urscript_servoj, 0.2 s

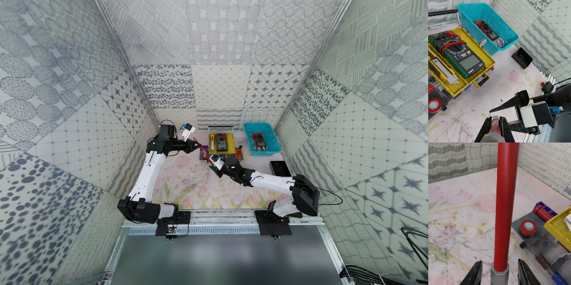R joints 55 85 50 11 1 -6, 268 64 191, 54 73 -42, 82 -56 9, 35. L joints -7 77 88 -55 51 9, 309 141 347, 34 -83 -45, -70 -54 47, 10. Camera -113 57 887, 63 -1 -77, -1 -100 0
servoj([0.9607, 1.4815, 0.8751, 0.1845, 0.0230, -0.1046]) # right
rq_move(158) # right
servoj([-0.1287, 1.3493, 1.5279, -0.9646, 0.8823, 0.1486]) # left
rq_move(227) # left

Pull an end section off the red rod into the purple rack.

servoj([0.9602, 1.4779, 0.8740, 0.1891, 0.0214, -0.1058]) # right
rq_move(156) # right
rq_move(255) # left
